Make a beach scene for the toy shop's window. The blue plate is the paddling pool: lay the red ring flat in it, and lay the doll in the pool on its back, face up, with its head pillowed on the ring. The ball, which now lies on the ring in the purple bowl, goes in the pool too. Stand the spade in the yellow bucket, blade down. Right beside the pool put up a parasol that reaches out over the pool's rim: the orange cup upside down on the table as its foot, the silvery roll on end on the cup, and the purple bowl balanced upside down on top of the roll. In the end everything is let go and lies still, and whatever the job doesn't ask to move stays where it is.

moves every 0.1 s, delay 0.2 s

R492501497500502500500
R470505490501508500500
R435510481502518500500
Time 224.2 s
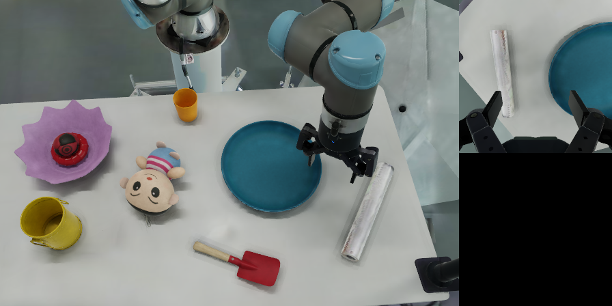C563 R559679327511598486585483450088

R394517474504530500500
R351523472505541500500
R373518478504535500500
R346522485505543500500
R385516492503532500500
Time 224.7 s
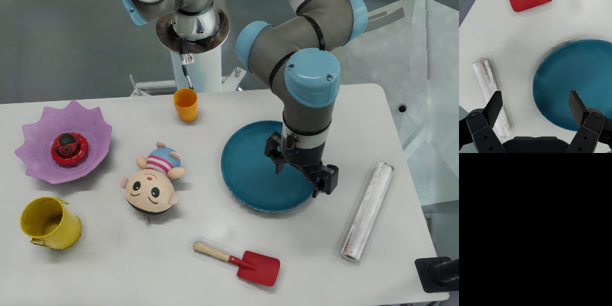C563 R527685320507599487566486427088

R353521501504541499500
R387515504503532499500
R353521517504542499500
R387516516503533499500
R356521533504543499500
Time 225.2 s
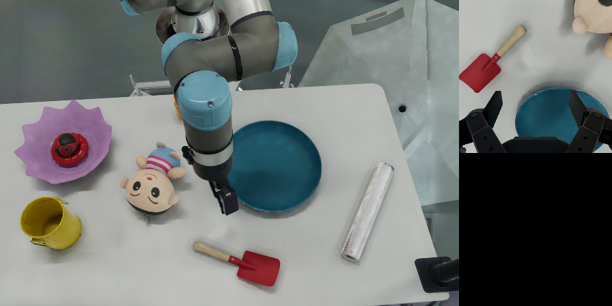C563 R488691320502599490534490406088

R390516528503533499500
R363521546504542499500
R396515538503532499500
R375519557504541499500
R406514546503531499500
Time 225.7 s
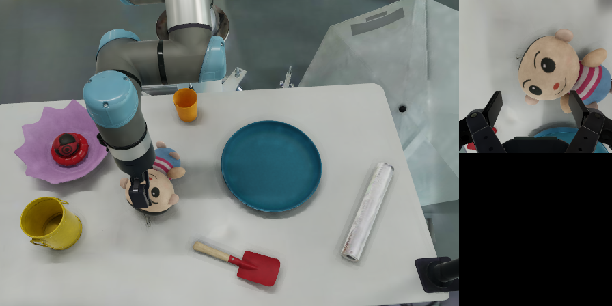C563 R454696329500600493498493400088

R391518563504538499500
R388519575504541499500
R410515563503534499500
R414515568503534499500
R427513563502530499500
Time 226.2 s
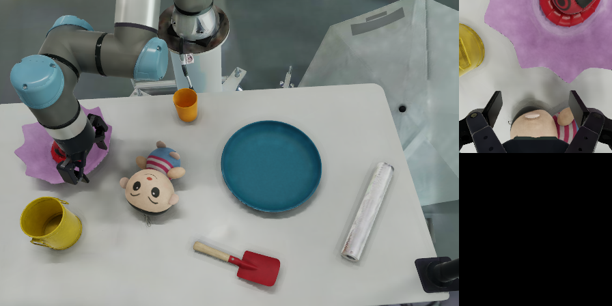C563 R419702348499600498458498409088

R442511553502525499500
R460507538501517499500
R476504523501511500500
R487501512500506500500
R494500506
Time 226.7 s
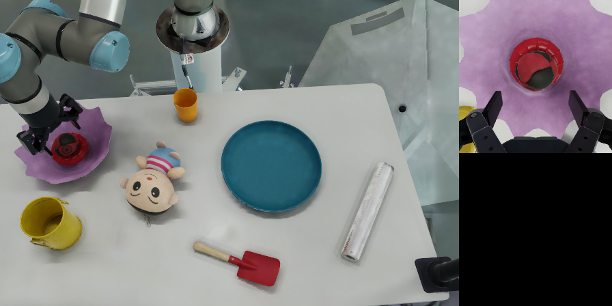C563 R403706362500600500439500421088

R497499503
R498499501
hold
hold
hold
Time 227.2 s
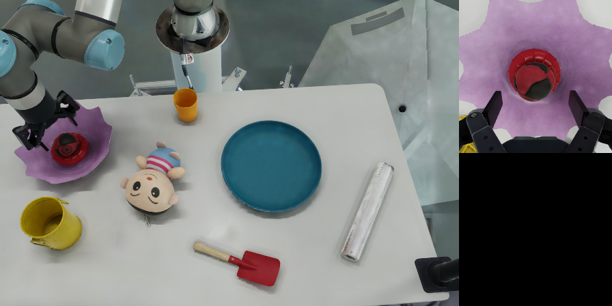C563 R402706364500600500436500423088

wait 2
R500506500
R500512500
R500518500
R499523501
R499523501
R499521501
R500518500
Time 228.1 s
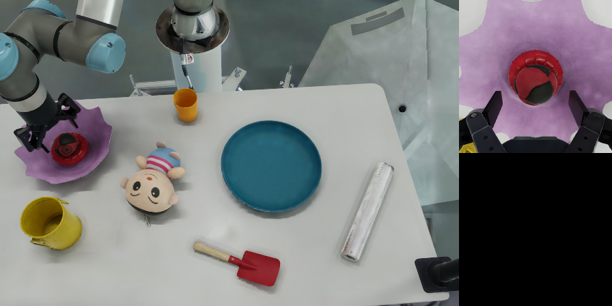C563 R401709363500600500436500423088

R500513500500500500460
R500509500500500500460
R500506501500500500460
R500504501
R500503501501500500460
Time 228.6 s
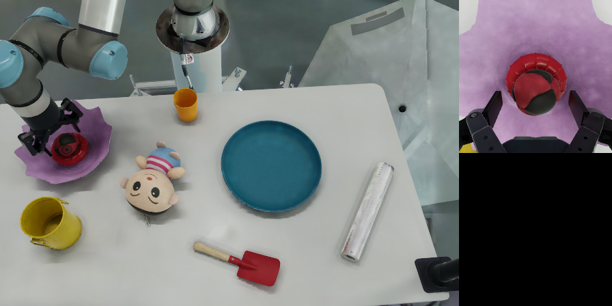C563 R401713363500600499436499423071

R500503501501500500460
R500497501501500500460
R500490501501500500460
R500484501501500500460
R501478500
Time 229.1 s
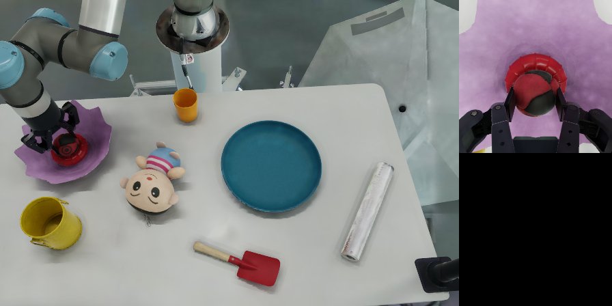C563 R401713363500600500436500423054

R500474498
R500479498
R500478498
R501478499
R501476499
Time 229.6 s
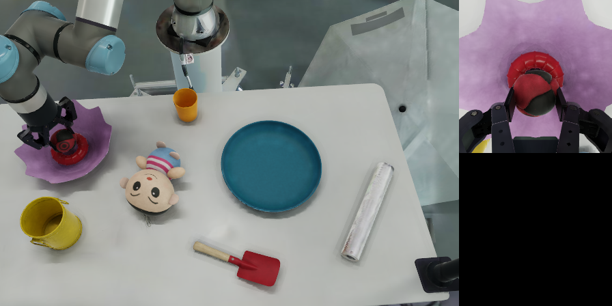C563 R401708364500600501436500423054

R501474499
R500473499
R500475498
R500474498
R500474498
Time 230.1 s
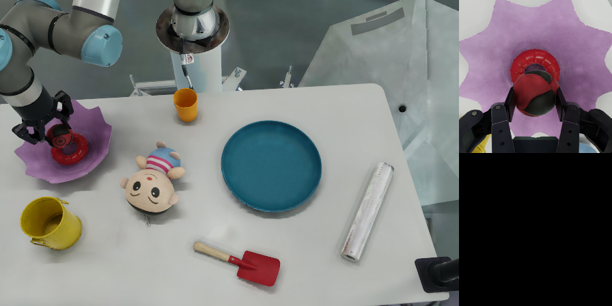C563 R401702364500600501436500423054

R500473499
R501472499
R501472499
R501474499
R500481499
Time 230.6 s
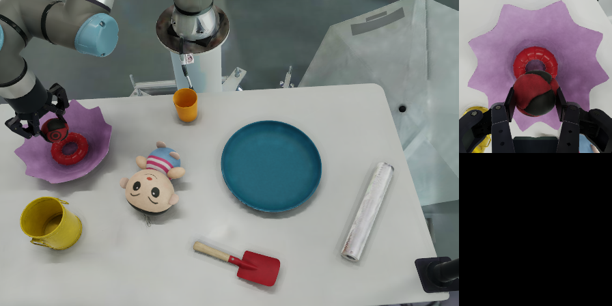C563 R401694364500600501436500423054

R500486499
R500491499
R500494499
R500495499
R500496499
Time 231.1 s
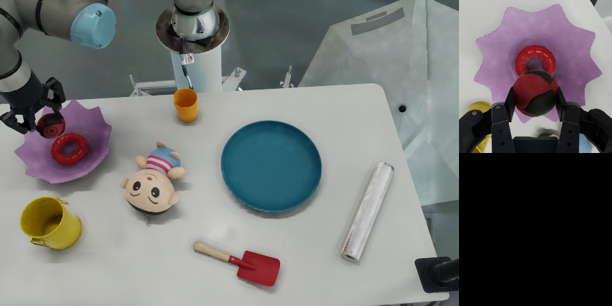C563 R401691364500600501436500423054

R500497499
R501498499
hold
hold
hold
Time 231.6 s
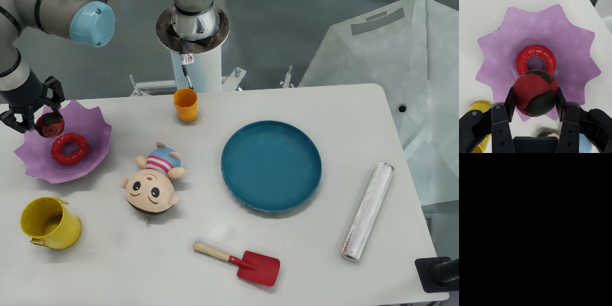C563 R401690364500600500436500423054

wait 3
R507501496
R526501485
R556502470
R593502455
R630503445
R611502456
R634503458
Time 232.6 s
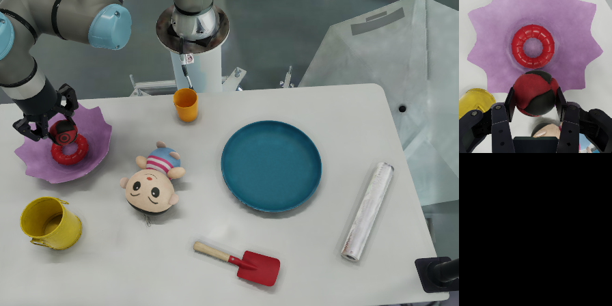C563 R417690355500600500436500423054

R600502473
R627503475
R650503483
R625502489
R641503498
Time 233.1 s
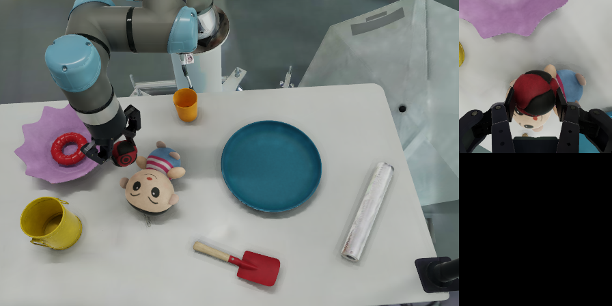C563 R454691344500600500436500423054

R602502502
R614502510
R616502517
R613502521
R593502521
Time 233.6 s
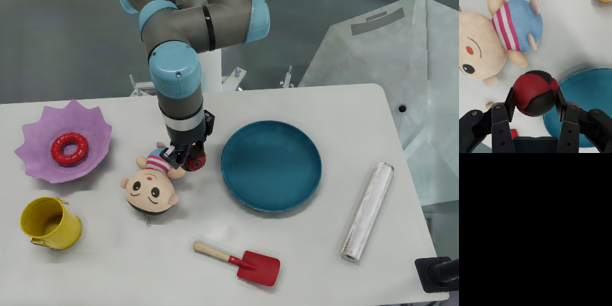C563 R495692344500600500436500423054

R564502516
R537501511
R519501506
R509500503
R504500501
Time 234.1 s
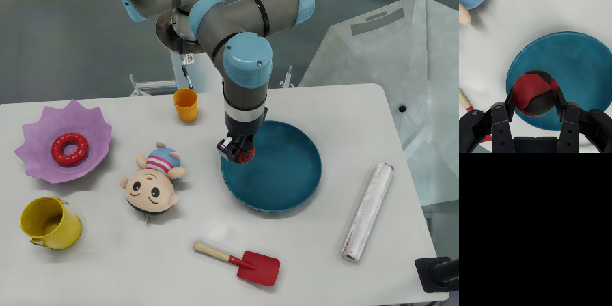C563 R514692349500600500436500423054

hold
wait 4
R499506500
R499512500
R499518500
R499523500
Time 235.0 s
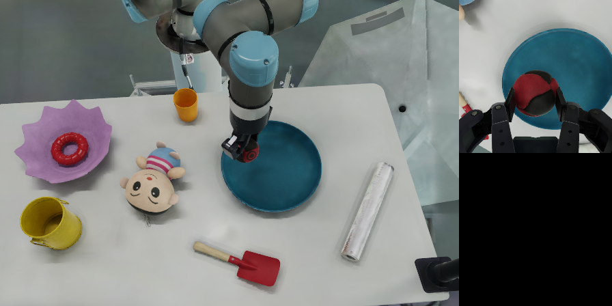C563 R515692349500600500436500423054

R499525500
R499525500
R499526501
R499526501
R499526501
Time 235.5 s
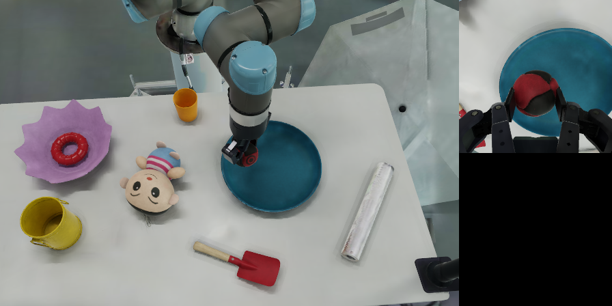C563 R515699349500600500436500423054

R500526501
R500526500
R500526500
R500526500
R500526501
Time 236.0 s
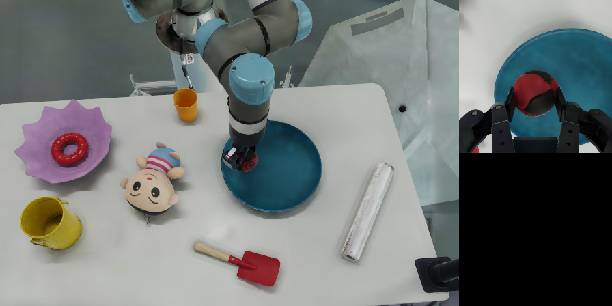C563 R515707349500600500436500423054

R499526501
R499525501
R499523501
R500520500
R500515500500500499525
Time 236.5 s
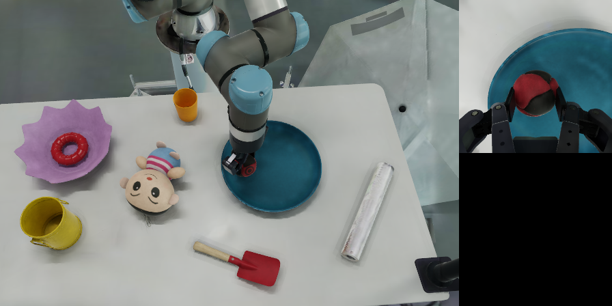C563 R515714349500600500436500423054

R500510500500500499525
R500506501500500499525
R499504501500500500525
R499497501500500500524
R499490501500500500509
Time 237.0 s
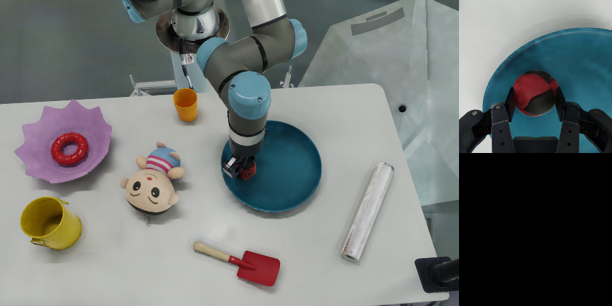C563 R515717349500600500436500423069

R499484500
R500478500
R500475499
R500480499
R500479499
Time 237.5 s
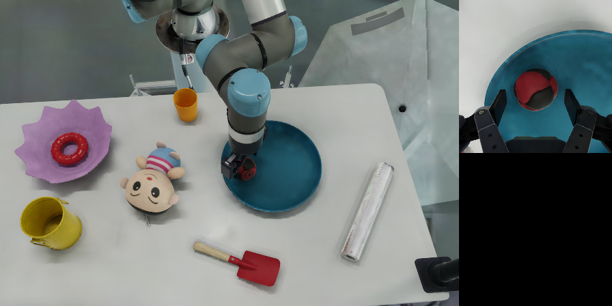C563 R515714349500600500436500423078

R500479499
R500476499
R500475499
R500474500
R501473500
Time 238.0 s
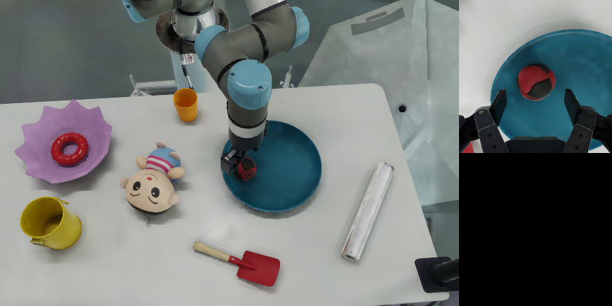C563 R515707349500600500436500423078

R501477500
R501477500
R501476499
R501475499
R501474499
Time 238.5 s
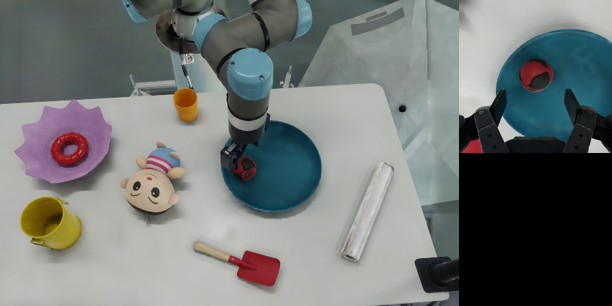C563 R515701349500600500436500423078

R500473500
R500473500
R500477500
R500483500
R500488500
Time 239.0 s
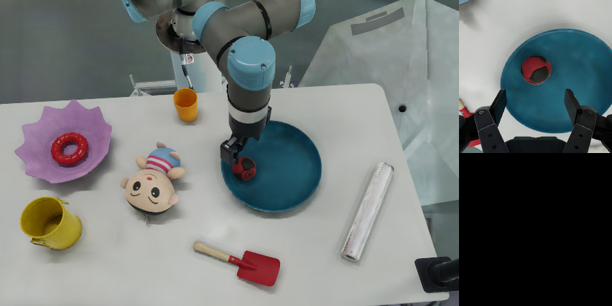C563 R515693349500600500436500423078

R500493500
R501495500
R501496500
R501497499
R501497499
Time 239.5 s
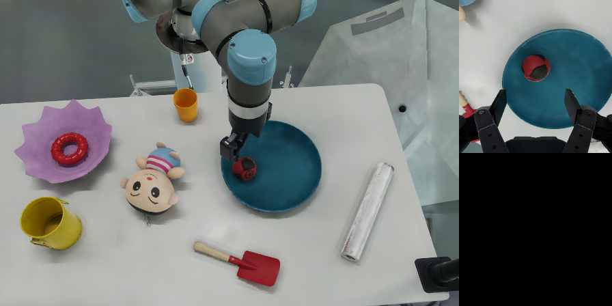C563 R515691349500600500436500423078

R500498500
R500499500
hold
hold
hold
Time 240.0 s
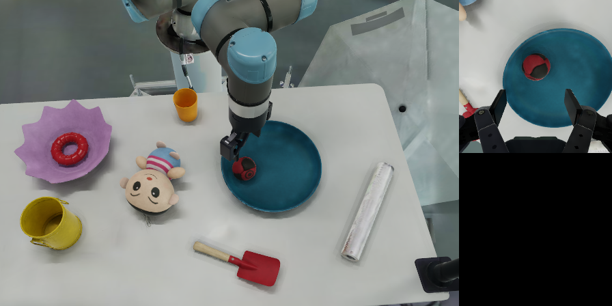C563 R515691349500600500436500423078

R493502498500502500500
R473504493500507500500
R443508487500516500500
R407513482500526500500
R371519483501536500500
R391516487501530500500
R370519495501536500500
R353521506500540500500
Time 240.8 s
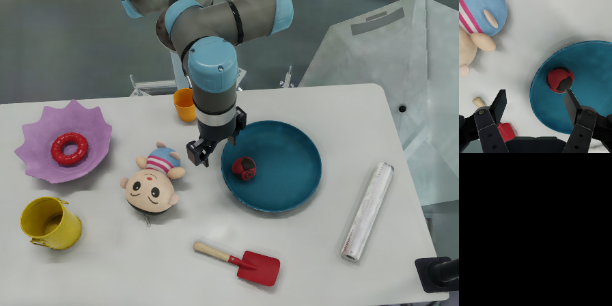C563 R488694344500600499419500442078

R380517508500533500500
R363519520500538500500
R400515518500528500500
R385517529501532500500
R377518540501535500500
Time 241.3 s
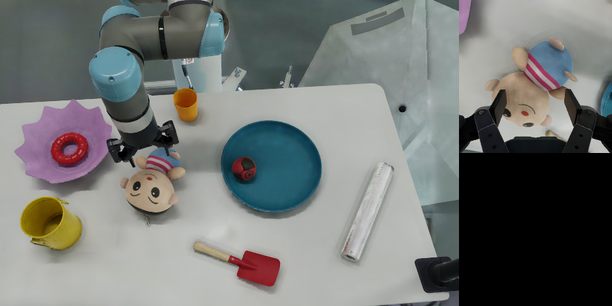C563 R450698346500600499403500475078

R401515535501528500500
R400515541500529500500
R412514542500526500500
R428512537500522500500
R450509528500516500500
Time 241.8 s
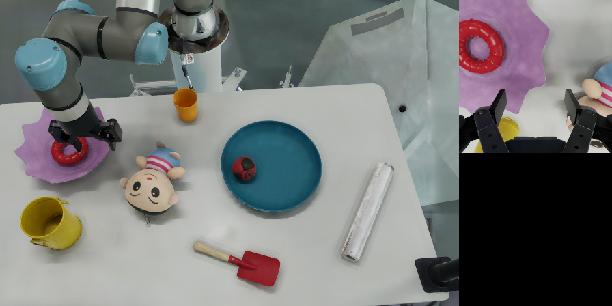C563 R422702356500600499400500503078

R470507518501510500500
R484505510501505500500
R492503505
R496503503
R497502502
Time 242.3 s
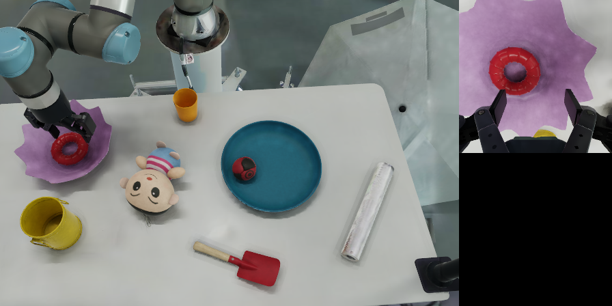C563 R410704362500600500401500516078

R498501501
hold
hold
hold
hold
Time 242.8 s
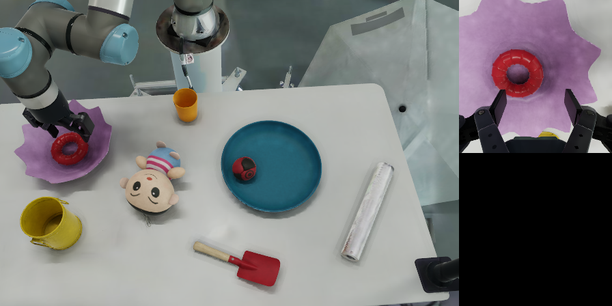C563 R409704363500600500401500516078

hold
R501506500500500500470
R501512500500500500470
R501518500499500500470
R501522500
R501524500500500500480
R501525500500500500494
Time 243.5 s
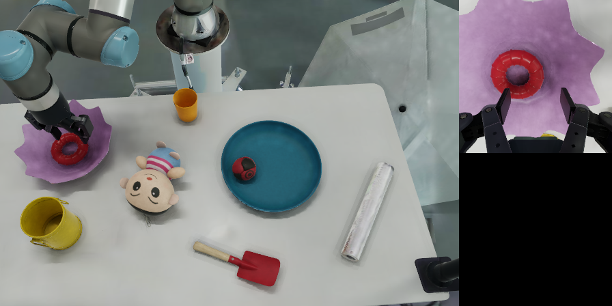C563 R409708362500600500401500516051

R501522500
R501522500
R501522500
R501523501
R501524501
